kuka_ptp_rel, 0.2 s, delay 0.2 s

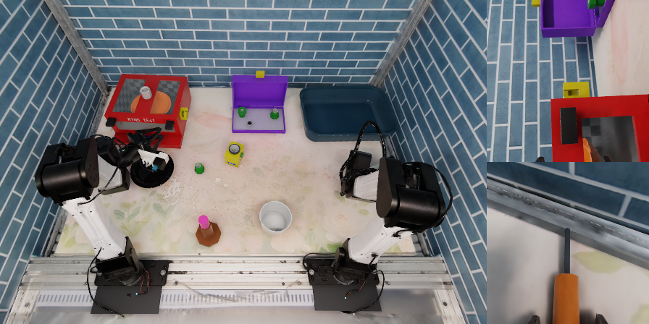R joints -11 99 27 24 41 36, 300 -482 13, 35 -75 -56, -90 -43 1, 33. L joints 15 116 37 72 56 96, 428 271 105, 75 -66 -8, -5 6 -100, 34. Camera -118 -8 833, 51 -1 -86, -1 -100 1

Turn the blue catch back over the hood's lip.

R: GRIP(0.0)
L: PTP_REL {A1 0.90, A2 -4.26, A3 5.12, A4 -18.83, A5 -1.92, A6 3.04}
L: GRIP(34.3)
